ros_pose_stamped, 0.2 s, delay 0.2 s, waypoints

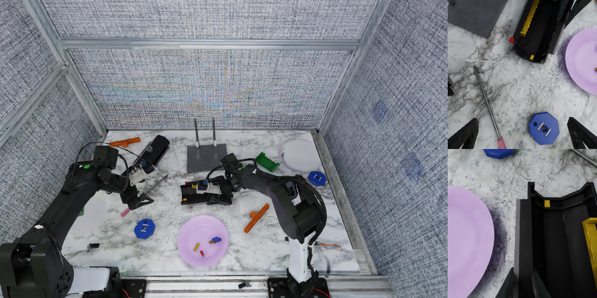R 303 -1 60, -9 68 -72, 99 14 0, 18. L 288 222 170, 28 -48 -83, -87 -50 -1, 94. Camera -126 -51 887, 65 -1 -76, -1 -100 1
right_pose: {position: {x: 0.3031, y: -0.0010, z: 0.0597}, orientation: {x: -0.610, y: -0.700, z: -0.245, w: 0.279}}
right_gripper: {position: 0.0180}
left_pose: {position: {x: 0.2880, y: 0.2220, z: 0.1700}, orientation: {x: 0.827, y: -0.481, z: 0.253, w: 0.144}}
left_gripper: {position: 0.0945}

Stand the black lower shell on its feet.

right_pose: {position: {x: 0.2986, y: 0.0011, z: 0.0601}, orientation: {x: -0.602, y: -0.703, z: -0.249, w: 0.285}}
right_gripper: {position: 0.0000}
left_pose: {position: {x: 0.2867, y: 0.2217, z: 0.1698}, orientation: {x: 0.827, y: -0.482, z: 0.249, w: 0.147}}
left_gripper: {position: 0.0948}
